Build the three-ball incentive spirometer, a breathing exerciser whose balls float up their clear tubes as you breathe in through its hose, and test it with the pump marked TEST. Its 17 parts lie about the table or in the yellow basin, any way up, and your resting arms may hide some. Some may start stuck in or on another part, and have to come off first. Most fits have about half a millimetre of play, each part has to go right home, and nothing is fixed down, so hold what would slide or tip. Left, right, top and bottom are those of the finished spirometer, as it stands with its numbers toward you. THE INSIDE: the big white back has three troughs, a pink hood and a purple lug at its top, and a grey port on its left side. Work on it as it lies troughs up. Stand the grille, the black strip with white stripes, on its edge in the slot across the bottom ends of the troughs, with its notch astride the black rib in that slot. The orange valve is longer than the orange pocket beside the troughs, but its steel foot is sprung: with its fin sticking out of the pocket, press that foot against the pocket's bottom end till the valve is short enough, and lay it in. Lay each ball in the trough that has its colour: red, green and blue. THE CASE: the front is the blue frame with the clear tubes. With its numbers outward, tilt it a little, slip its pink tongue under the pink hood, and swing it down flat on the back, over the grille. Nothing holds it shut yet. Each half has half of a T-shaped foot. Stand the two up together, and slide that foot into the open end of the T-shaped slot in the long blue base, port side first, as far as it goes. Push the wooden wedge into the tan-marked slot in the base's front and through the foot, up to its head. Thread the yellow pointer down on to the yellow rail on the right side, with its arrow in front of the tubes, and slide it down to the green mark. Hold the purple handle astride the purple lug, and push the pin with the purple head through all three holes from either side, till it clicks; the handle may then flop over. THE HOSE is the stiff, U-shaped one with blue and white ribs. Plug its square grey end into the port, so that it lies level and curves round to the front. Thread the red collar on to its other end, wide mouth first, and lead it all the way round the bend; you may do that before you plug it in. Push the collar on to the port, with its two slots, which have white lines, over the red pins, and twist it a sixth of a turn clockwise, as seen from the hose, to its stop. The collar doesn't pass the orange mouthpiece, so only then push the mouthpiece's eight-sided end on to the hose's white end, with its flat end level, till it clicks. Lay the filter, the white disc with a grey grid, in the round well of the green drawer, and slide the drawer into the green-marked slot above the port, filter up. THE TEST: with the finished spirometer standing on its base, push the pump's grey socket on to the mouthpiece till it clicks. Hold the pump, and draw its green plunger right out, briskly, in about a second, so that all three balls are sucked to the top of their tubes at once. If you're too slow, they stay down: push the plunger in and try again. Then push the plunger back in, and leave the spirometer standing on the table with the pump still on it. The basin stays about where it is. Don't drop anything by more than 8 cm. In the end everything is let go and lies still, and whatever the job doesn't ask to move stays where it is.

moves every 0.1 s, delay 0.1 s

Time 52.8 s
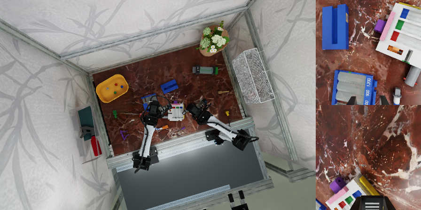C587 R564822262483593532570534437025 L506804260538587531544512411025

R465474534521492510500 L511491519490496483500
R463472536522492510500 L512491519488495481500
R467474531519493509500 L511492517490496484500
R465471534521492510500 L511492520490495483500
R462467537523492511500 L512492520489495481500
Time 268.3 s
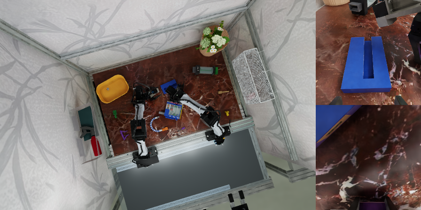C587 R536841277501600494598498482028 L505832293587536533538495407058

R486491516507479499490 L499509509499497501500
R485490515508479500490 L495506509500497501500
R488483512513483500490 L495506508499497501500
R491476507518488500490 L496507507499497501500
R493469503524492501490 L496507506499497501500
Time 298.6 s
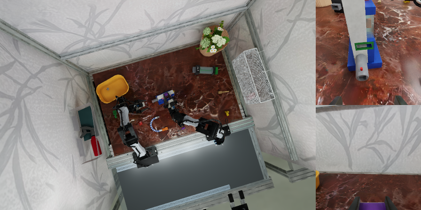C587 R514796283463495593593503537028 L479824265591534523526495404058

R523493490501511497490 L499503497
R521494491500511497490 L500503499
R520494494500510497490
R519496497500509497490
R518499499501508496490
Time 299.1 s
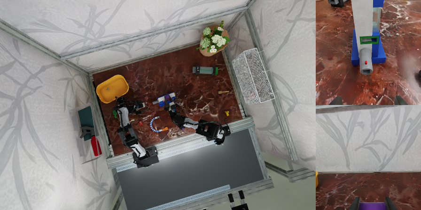C587 R516796279467495594594504533028 L479825264590538522526494404058

R517502500501507496490
R516504500501507496490
R516504501500507495490
R515505501500507495490
R514505501500507495490
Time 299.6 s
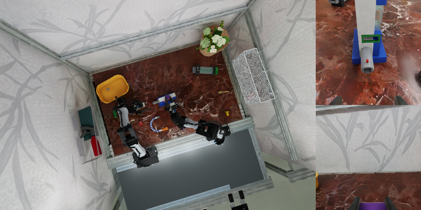C587 R517795279468494594594506533028 L479825264590538522527493404058

R514505501500507495490
R515505501500507495490
R514505501500507495490
R513505502500507494490
R511505502500506494490
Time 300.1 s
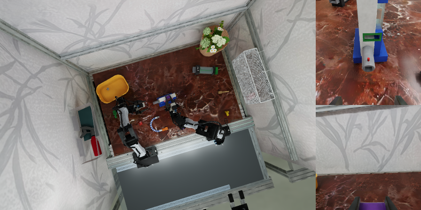C587 R518795279469493595595506531028 L478825264590538522527494404058

R509505503500505494490
R507504503500504495490
R504504503499503496490
R502503502499501497490
R500502501
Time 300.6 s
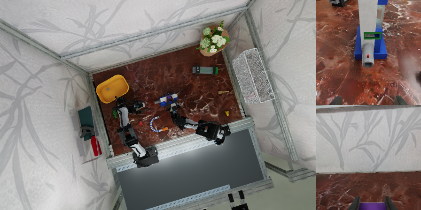C587 R520796278473494596596503528028 L478825264590538522527494404058

R500502501
R500502501
hold
hold
hold
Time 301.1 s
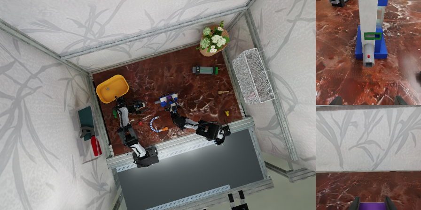C587 R519796278473495596596501527028 L478825264590538522527494404058

hold
R500501500500500501514
R500501500500500501514
R500500500500500501511
R496496500
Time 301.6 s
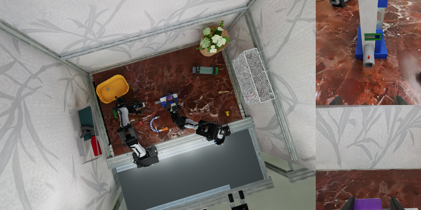C587 R521798279474496596597501526040 L478825264590538522527494404058

R498497493
R500498487
R506499475500499501500
R512500467
R524500468495502501500
R533496474493505504500
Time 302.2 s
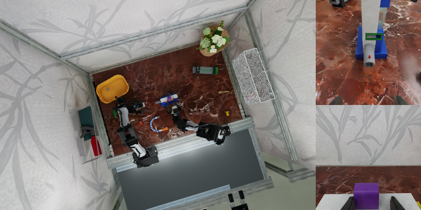C587 R524801272474498596596498526041 L478825264590538522527494404058

R539491480490507506500
R525487486493504508500
R524495487491505506500
R527504489489506505500
R533507488487507504500
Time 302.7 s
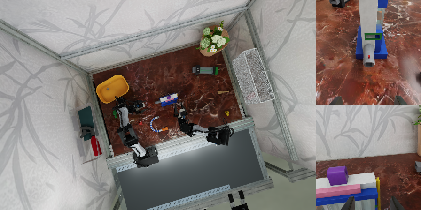C587 R538800267483508598599504517041 L478825264590538522527494404058

R538507490486509505500
R540511492485510504500
R537515493486510502500
R539517494485512502500
R540514496485514503500
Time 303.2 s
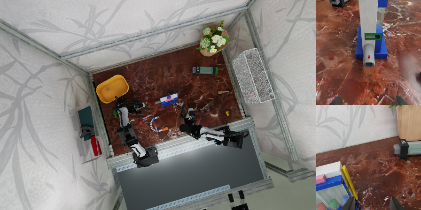C587 R553804264495524597599510503041 L478825264590538522527494404058

R531507497488511504500
R535508499487514505500
R537510500485515506500
R526506500488512506500
R528507501488514507500
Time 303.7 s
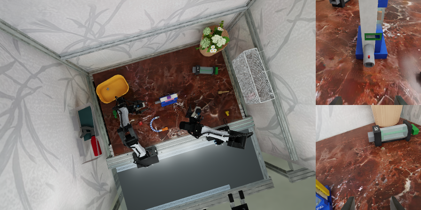C587 R568809265512538592598511483041 L478825264590538522527494404058

R530508501487515508500
R535509505486519509500
R536510506485521509500
R533511507486521509500
R531511507487522508500
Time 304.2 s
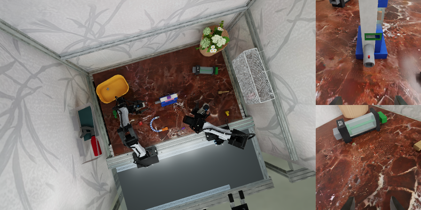C587 R584814268531552580589513457041 L478825264590538522527494404058

R530513508488522507500
R528514510488522506500
R528516511488522505500
R526516513489522505500
R525515514490522505500
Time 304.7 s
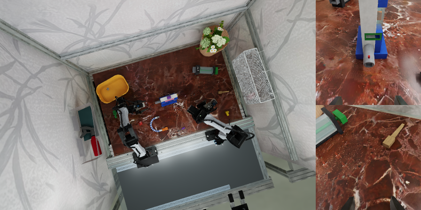C587 R600819273550563559569512429041 L478825264590538522527494404058

R524515516491522504500
R523515517491522504500
R523515518492522503500
R521515519492521502500
R518513517493519501500
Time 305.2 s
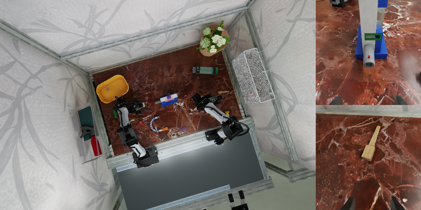C587 R614826281564569534541506409041 L478825264590538522527494404058

R513510514494515501500
R510508511495512501500
R507506509495510500500
R505505509495508500500
R503505507495506500500
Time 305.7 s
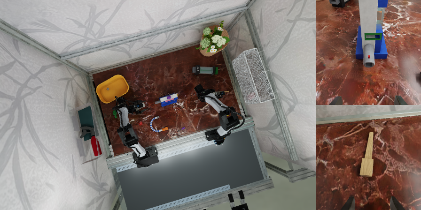C587 R620830287570569518522503402041 L478825264590538522527494404058

R503504505495505500500
R503504504496505500500
R502504505496505501500
R502504505496504501500
R501503504496503501500
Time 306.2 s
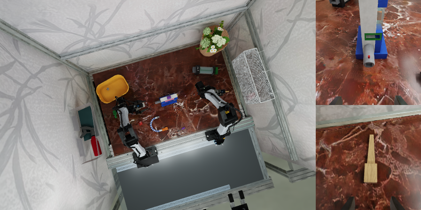C587 R623832290571569512514502401041 L478825264590538522527494404058

R500502501495502501500
R498501499495501501500
R498501499496500501500
R498501499496500501500
R498501499496500501500
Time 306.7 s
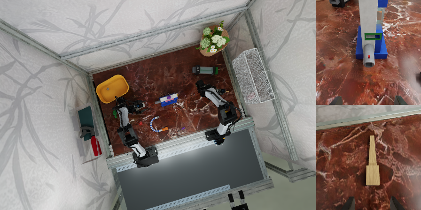C587 R623832291572569509512501401041 L478825264590538522527494404058

R498501499497500500500
hold
hold
hold
hold
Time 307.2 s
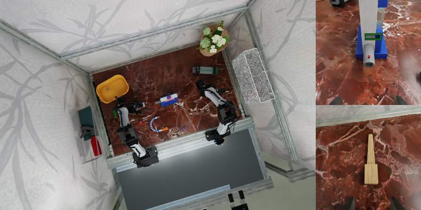C587 R623833290572570507512498401041 L478825264590538522527494404058

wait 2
R506505502
R511509503500499499500
R512509503
R514511502
R512510502
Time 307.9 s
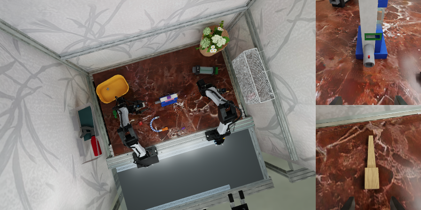C587 R625834291571570506511498401041 L478825264590538522527494404058

R511509502
R511509503501498498500
R510508503501498498500
R509507503501498497500
R510506502501498497500
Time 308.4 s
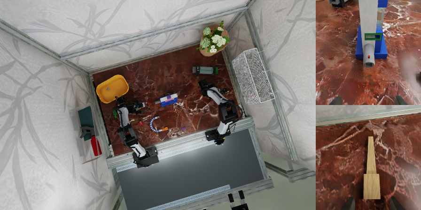C587 R628837291571571506511497401041 L478825264590538522527494404058

R510506502502498497500
R511505502502499497500
R509503502502499497500
R506501503502499497500
R505500501501499497500
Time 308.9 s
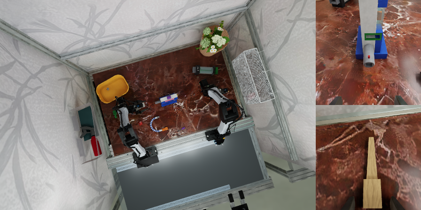C587 R630839291570571506512497401041 L478825264590538522527494404058

R505500501501499497500
R505500501501499497500
R505500500501499497500
R504500500
hold
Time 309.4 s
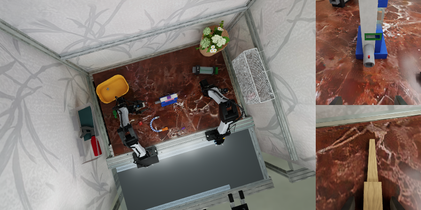C587 R631839292572569507513497401041 L478825264590538522527494404058

hold
hold
hold
R499500499500500501470
R499500499500500501470
